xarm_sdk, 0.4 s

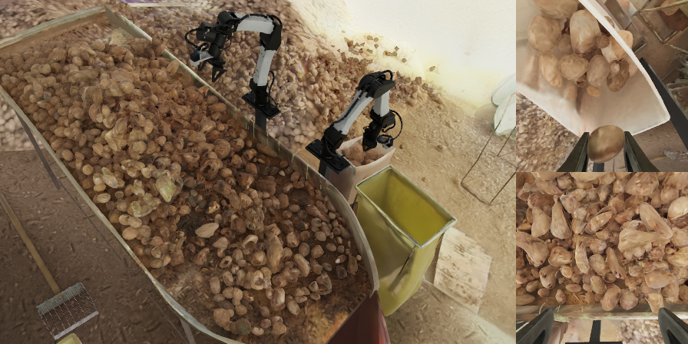R 275 -276 312, 48 -1 -87, -2 -100 0, 94. L -296 246 -140, 1 -14 -99, 80 59 -7, 32. Camera 1114 997 1516, -42 -47 -78, -75 66 0
right.set_servo_cartesian([275.5, -276.5, 312.0, -179.8, -29.0, -1.5])
right.set_gripper_position(850)
left.set_servo_cartesian([-295.7, 245.5, -139.9, -175.7, 6.7, 126.7])
left.set_gripper_position(289)

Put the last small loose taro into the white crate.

right.set_servo_cartesian([275.3, -276.3, 312.1, -179.7, -29.0, -1.5])
left.set_servo_cartesian([-298.1, 229.6, -162.1, -172.4, 9.1, 129.4])
left.set_gripper_position(500)
